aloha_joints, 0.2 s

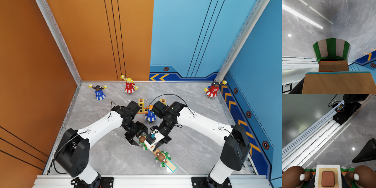R joints 46 98 83 -72 -44 -87, 136 7 171, -48 50 -72, 72 69 0, 31. L joints -35 91 66 -57 34 -77, 194 53 121, -22 -53 -82, 66 -70 28, 70. Camera -122 63 883, 64 0 -77, 0 -100 0
[-0.611, 1.580, 1.157, -0.991, 0.600, -1.341, 0.75, 0.804, 1.718, 1.454, -1.261, -0.772, -1.520, 0.33]

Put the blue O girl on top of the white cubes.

[-0.536, 1.605, 1.203, -1.093, 0.619, -1.213, 0.76, 0.804, 1.718, 1.454, -1.261, -0.772, -1.520, 0.00]
